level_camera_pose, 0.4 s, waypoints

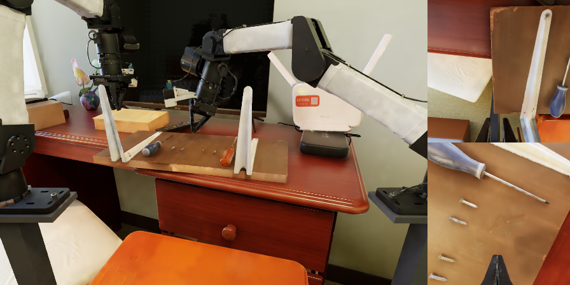R -59 223 718, -34 94 -1, -16 -4 99, 2. L -286 157 733, -1 100 -1, 97 1 -26, 15. Camera 289, 0 35 94, 100 1 0
R485556429466594499484496599002 L428539433499600499597501474015

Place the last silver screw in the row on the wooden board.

R483549427469595507523501597000
